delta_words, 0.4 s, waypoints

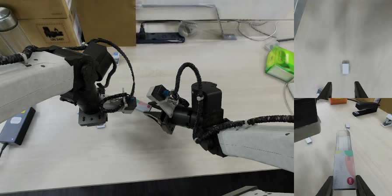R 33 477 253, -80 44 41, 43 -7 90, 31. L -117 482 222, 5 100 4, 13 3 -99, 31. Camera 543, 5 85 52, 100 -5 0

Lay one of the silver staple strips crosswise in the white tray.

R left 4 up 2 near 10 tipaway 2 cw 5 tipleft 4 close 3 L left 5 down 17 away 5 tipaway 2 ccw 1 tipleft 2 close 1
